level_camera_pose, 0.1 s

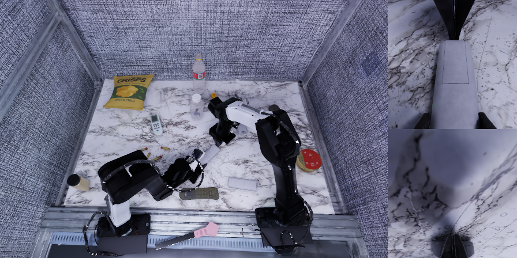R 93 861 429, -13 98 -17, 72 -3 -70, 0. L 6 870 340, 61 50 61, 71 0 -71, 44. Camera 882, -2 86 51, 100 3 0
R523715357487598483572497430000 L502717335561550561571500429044

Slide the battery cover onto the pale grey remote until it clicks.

R532702356488599505570512430000 L501717335560551562571501430020
